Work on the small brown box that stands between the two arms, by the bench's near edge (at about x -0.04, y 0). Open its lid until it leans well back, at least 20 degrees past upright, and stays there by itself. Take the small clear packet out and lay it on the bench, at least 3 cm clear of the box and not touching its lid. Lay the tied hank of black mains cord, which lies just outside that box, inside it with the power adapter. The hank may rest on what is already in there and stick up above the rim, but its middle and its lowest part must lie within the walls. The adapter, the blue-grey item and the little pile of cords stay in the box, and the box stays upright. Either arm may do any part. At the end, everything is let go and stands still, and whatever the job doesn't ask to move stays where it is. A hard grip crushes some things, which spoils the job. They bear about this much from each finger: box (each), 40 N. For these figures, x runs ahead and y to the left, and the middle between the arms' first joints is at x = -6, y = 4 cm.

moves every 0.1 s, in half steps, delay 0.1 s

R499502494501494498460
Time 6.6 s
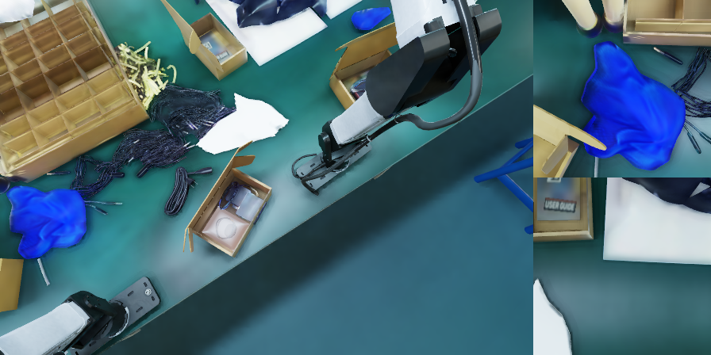C572 R510600381471587539580499560092 L368599276474590535582501557092

R497502488503490493460
R496504474505476487471
R495502462508466482489
R497502451511458477495
R498500449513454475500
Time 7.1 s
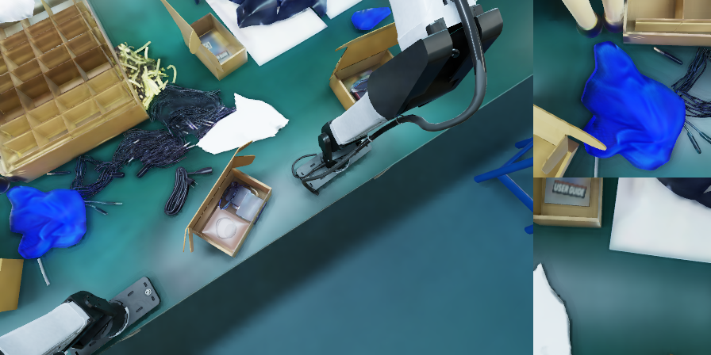C572 R508602376472589535571494571042 L368599276474590535582501557092

R499500451515452474500
R499502453515450476500
R499504453516450480500
R499504451516448482500
R498502449517446484500
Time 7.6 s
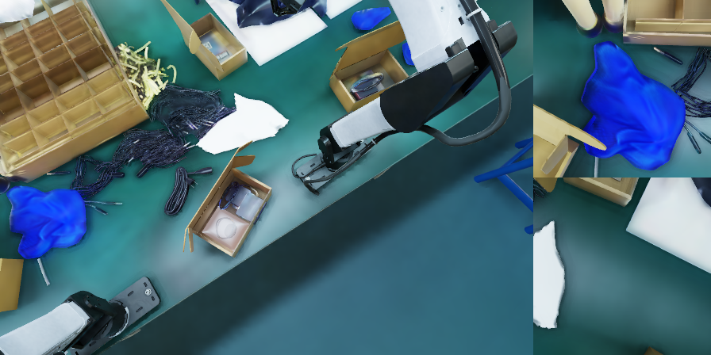C572 R507603366473591532544482588042 L368599276474590535582501557092

R498502449517446486500
R498504449517446486500
R497504449518446488500
R497506451516446488500
R497506451516446490500
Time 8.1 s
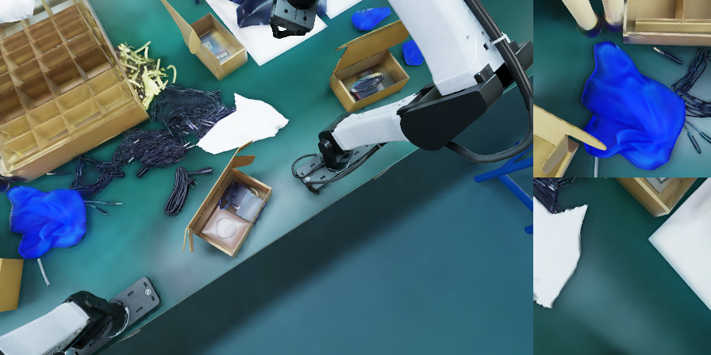C572 R506604356468590530509472595042 L368599276474590535582501557092

R495506452516446490500
R495506450517446492500
R495506450515446493500
R495506452515446493500
R495506452515446494500
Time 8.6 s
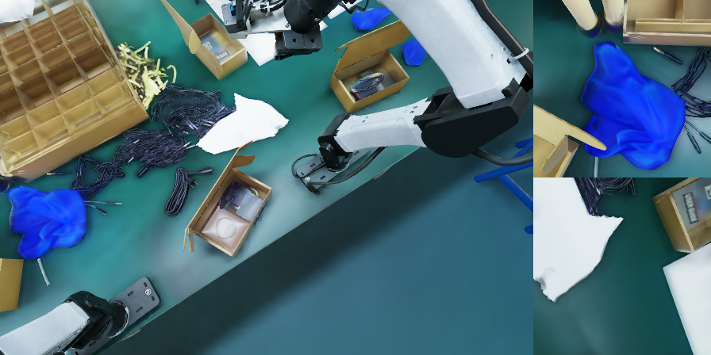C572 R504606346462589524475464590042 L368599276474590535582501557092

R495508450515446494500
R495508450513446495500
R495506452513448495500
R495506452514448497500
R495508452513448495500
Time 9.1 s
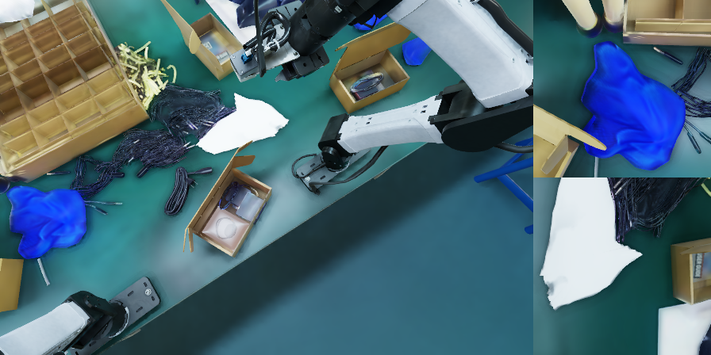C572 R502607336455588516444459572042 L368599276474590535582501557092

R495508454513448495500
R495508454511448495500
R495508454511448495500 L511504504498504500474
R497508453511448495500 L522508505498506500474
R496506456511450495500 L545518510496514499487
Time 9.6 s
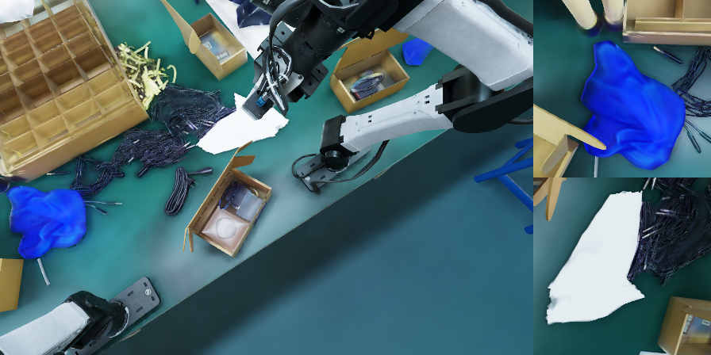C572 R500609327455589506424458549042 L368600276475590535582501557073

R496508456511452495500 L567522515494520499500
R497506470509464496500 L558512511497516503500
R496508474509468494500 L558512509497516505500
R496508474509468494500 L562518510497518503500
R495508470509466494500 L570520517497520503500
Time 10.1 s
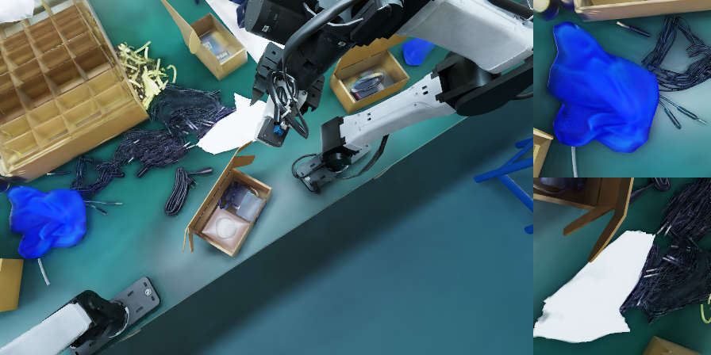C572 R498610318457590497412458522042 L382606280483593532590501543066

R495508470509466494500 L570520519497520503500
R495508470509464496500 L570522519497520503500
R495506470509464496500 L566522518497518503500
R495506470509464496500 L568522517497518503500
R493506469509464496500 L570522519497518503500
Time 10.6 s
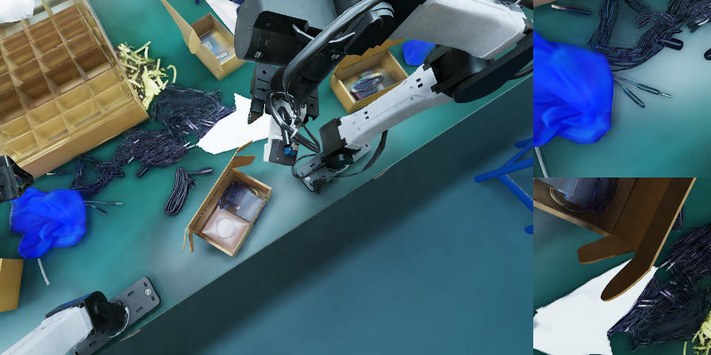C572 R497611313461592492408461502042 L396612283490595529596502527066

R493504469510464498500 L568522519499518502500
R493502469510464498500 L566522520499518502500
R491498469510464500500 L569526521496518501500
R491496469510464500500 L569528521494518501500
R488494468509464502500 L569532523494518501500
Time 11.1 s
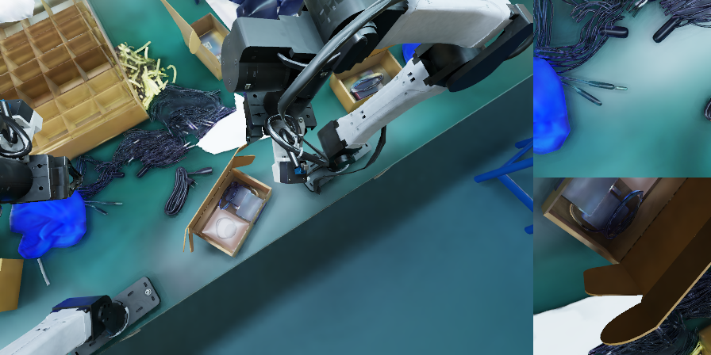C572 R496614305470595488408468476042 L414618287495597525600503508066

R488490468509462502500 L571532523494520501500
R488486468507464504500 L569530523494520499500
R486484466507462504500 L571532523494520499500
R486486466507462504500 L573534524494520499500
R486486466507462504500 L575534522494520499500
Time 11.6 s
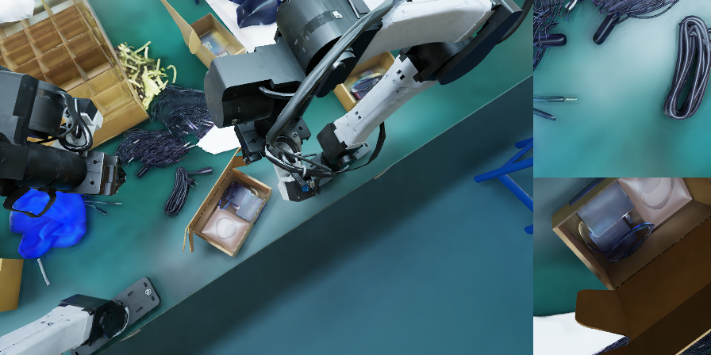C572 R495616299477597488414474456042 L427624291499598521600503492066

R488484464507460504500 L570540521494518499500
R487486462507458504500 L568546519495518497500
R488486468505462505500 L557542516495514497500
R488486468505464505500 L543546509496510499500
R487484468506464507500 L532544507498506499500
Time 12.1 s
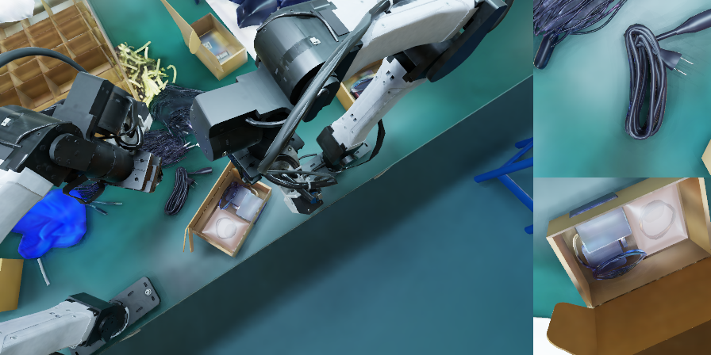C572 R493618292482598488427479435042 L440634295501599517598502479066

R487486468506466507500 L526542504
R488486476504472507500 L521532503
R488484476501474506500 L517524502
R488484476501474506500 L515518501
R488484474501474506500 L511516502
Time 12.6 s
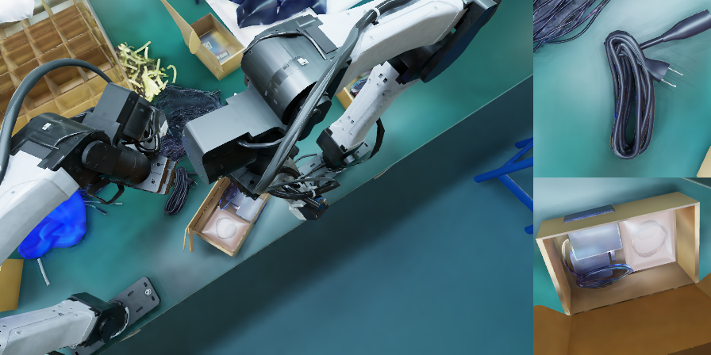C572 R492618288485598489439482423042 L443640295501599516597502478066

R488486476501474506500 L511514502
R489484478501478506500 L511512504
R489484478501478506500 L511510502
R491484478501478506500 L511506502
R492484483499484506500 L509504502
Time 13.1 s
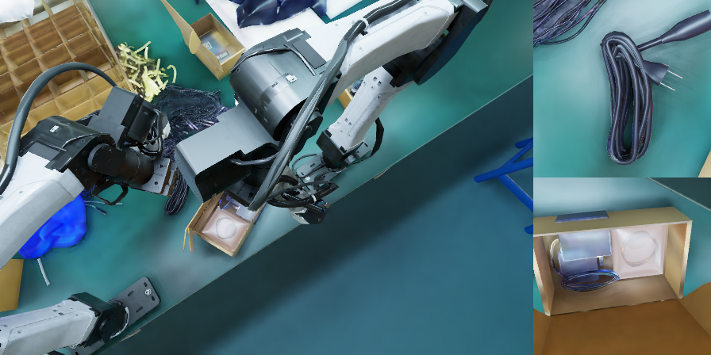C572 R491619284487599490450485415042 L443641295501599515598502478066

R491484490499488506500 L509504502
R492484492497492507500 L509504502
R492484494497494507500 L507504503
R492484494497496507500 L504502501
R492484494497496507500
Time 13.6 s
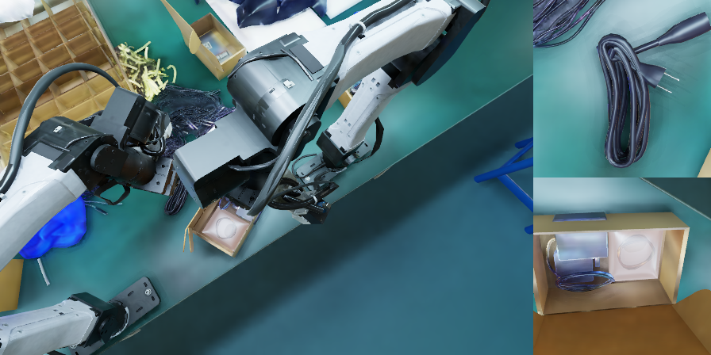C572 R490619283487599490453485413042 L444642296501599516597502478066

R494486493499496504500
R497490497
R498496499
hold
hold
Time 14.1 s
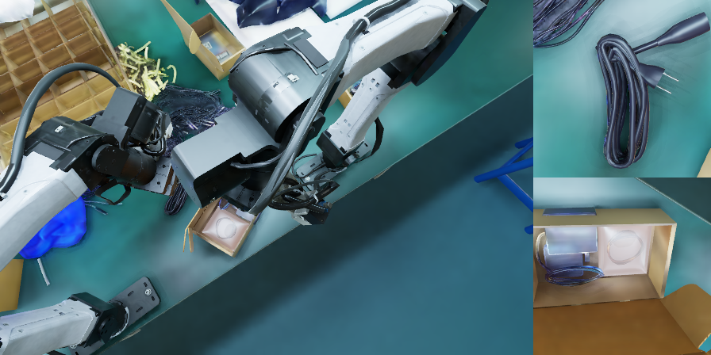C572 R490617282486598488455483413042 L444642296502599516597502478066

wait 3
L500514500496500501500
L498528500490500502500
L497556497481500504500
L495576495475498506500
L493566496477498505500
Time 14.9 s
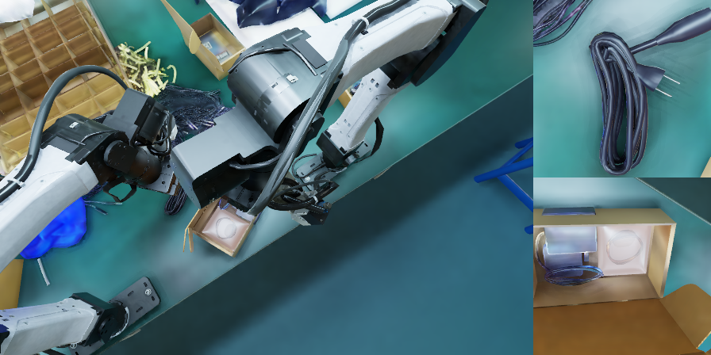C572 R489617282486598488455483413042 L445649296500600508597502477066

L494568493481498504500
L497564497486498501500
L497556495488498503500
L496552493492498502500
L497542497
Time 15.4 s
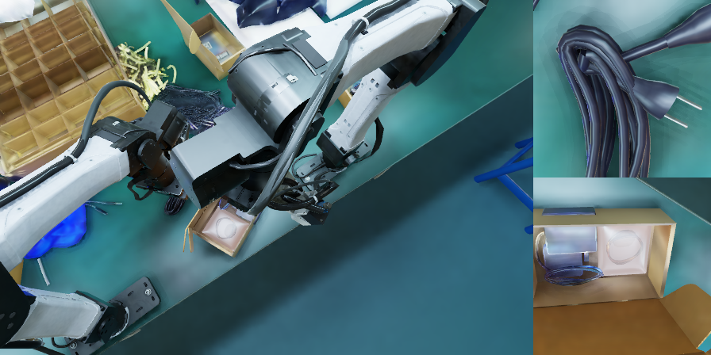C572 R489617282486598488455483413042 L446661295498600498597502477066

L497540495
L494532493
L494528493
L495524495
L495522495
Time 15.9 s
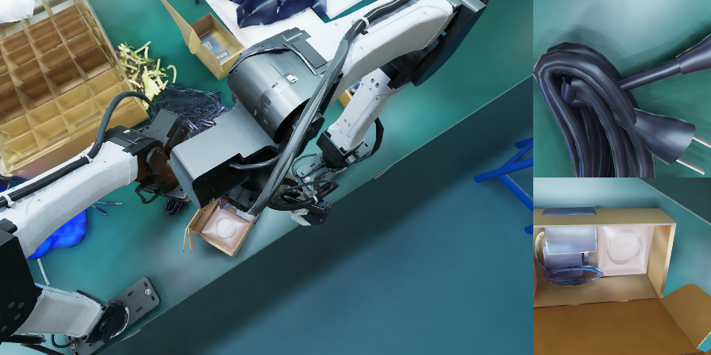C572 R489617282486598488455483413042 L446668295498600499598501478066

L495520495
L495518495
L495518495
L495518495
L495512495
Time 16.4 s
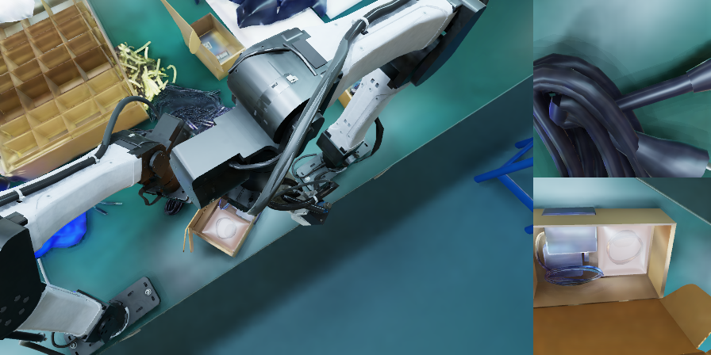C572 R489617282486598488455483413042 L446671295498600498598501478066

L495508495
L495504497496498501495
L495504497496498501495
L496504499498498500490
L496500499498498500490
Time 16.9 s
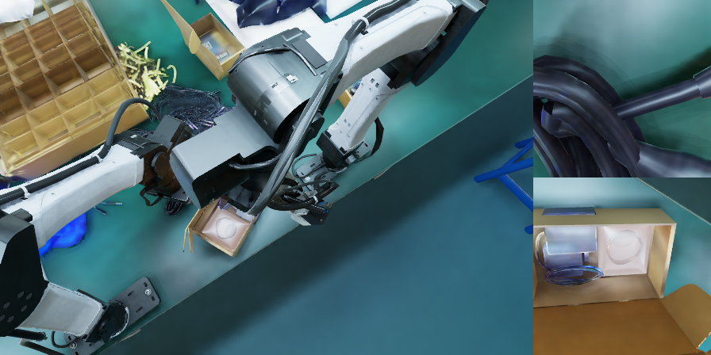C572 R489617282486598488455483413042 L446672295498600497598502478058

L496500499498498500490
L498500499498500500490
L500500500500500500490
L500500500500500500490
L500500500500500500490
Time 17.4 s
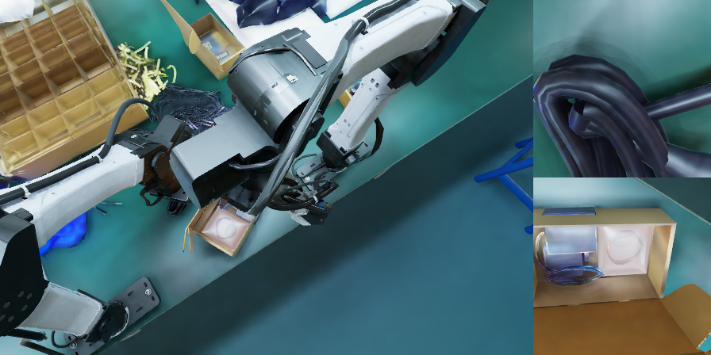C572 R489617282486598488455483413042 L445672295498600497598502478045

L500500500500500500495
L500500500500500500495
L500500500500500500495
L500500500500500500505
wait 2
L499496502
L497492503
L488478509
L481464515
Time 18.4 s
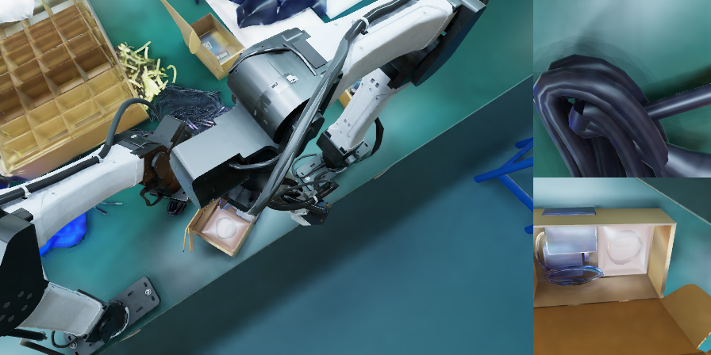C572 R489617282486598488455483413042 L445672294498600497598502478045

L469440526
L466418541509502496500
L476428538513504495500
L471422535516500496500
L463416525514496497500
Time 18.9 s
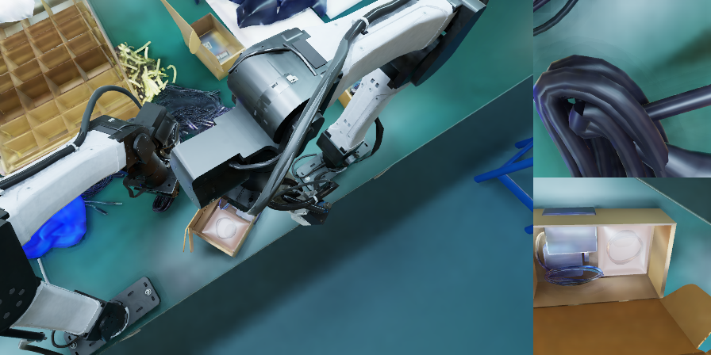C572 R489617282486598488455483413042 L439665296497600491598502481045

L465422525514496497500
L456424522518488496500
L445426513516482498500
L449434510514480499500
R496510499501502498500 L445432511516476500500
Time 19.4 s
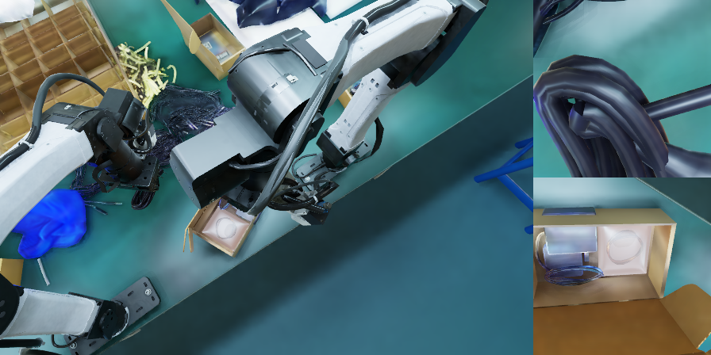C572 R489617282486598488455483413042 L429655295498600491600501491045

R491522496504502493500 L437432504515472501500
R491524496506502490500 L441438503515472501500
R484544493510504483500 L437436504517470502500
R475560491514506480500 L434434501515468503500
R473558492514506480500 L438438500515470503500
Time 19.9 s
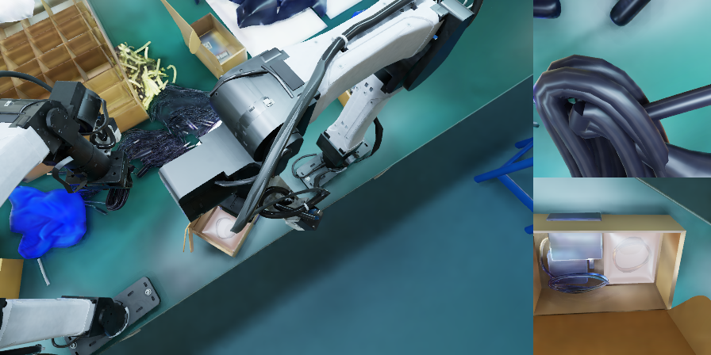C572 R487623281494600494453492412042 L417647293500600491599501512045

R465558500510508483500 L437436502515468503500
R456556504507508488500 L434434497513468503500
R458546506504506493500 L438438498513470505500
R457540510503506495500 L436438498515470505500
R453534517502506500500 L433434495515468505500
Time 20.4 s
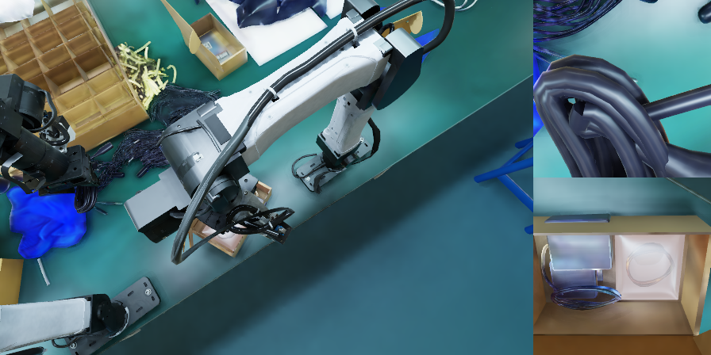C572 R481633281503600501448502414042 L406640291501600492595501531045

R455530517 L437440496513470505500
R450524522500508500500 L437438496514470507500
R442516526500512500500 L435438493512470507500
R431512530498518500500 L441444493512474506500
R430512533499520502500 L454456496510480506500
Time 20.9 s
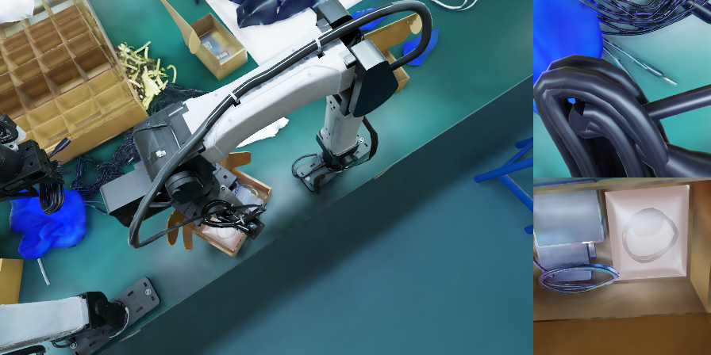C572 R470638286504600501440504420042 L392631288502600495585501553045

R434516534499518502500 L475472500507490504500
R435520531499518502500 L486480503507494504500
R443524528498514500500 L491484504505498505500
R451526526498510500500 L493484504505498505500
R468520513 L493484504505498505500
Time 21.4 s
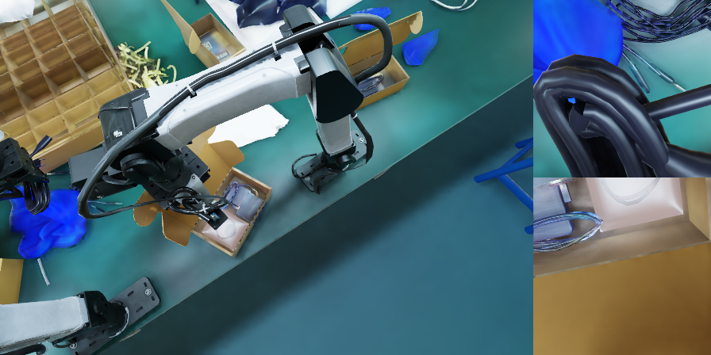C572 R458641293504600501430504428042 L390629288502600496583501556045

R482514504 L493484504505498505500
R512504479499488502500 L492486502505498503500
R536502459500480502500 L494490499
R539502462500480500500 L496492499
R549500454500480500500 L500494500
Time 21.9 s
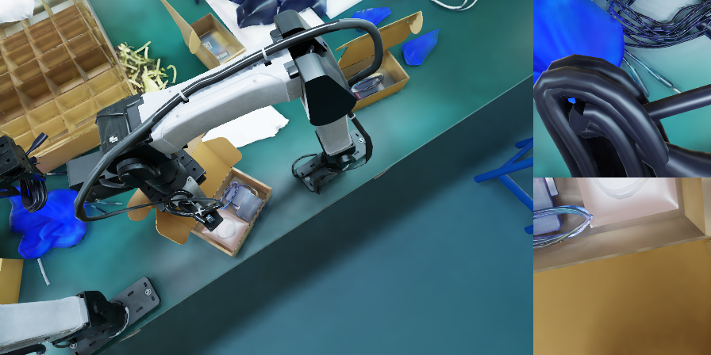C572 R459643289505600502435504425042 L389628289501600497582501557045

R551498447499480502500 L500494500
R556500442499480502500 L502496500
R553508434499482502500 L502496500
R545514436498488500500
R540516442498490500500
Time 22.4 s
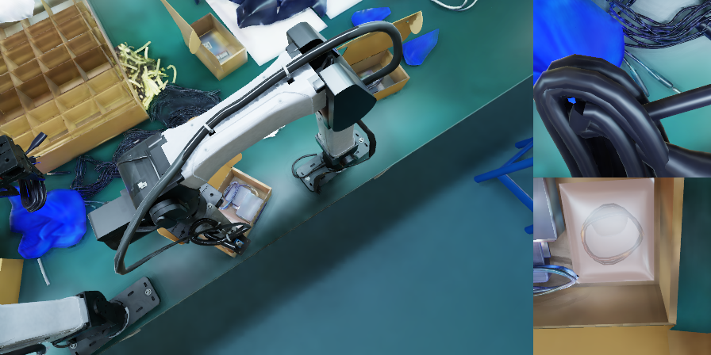C572 R467643275503600502447503415042 L389627289501600498582501557045

R528514463
R523528476
R519536483
R519542485503500495500
R520540489503500495500
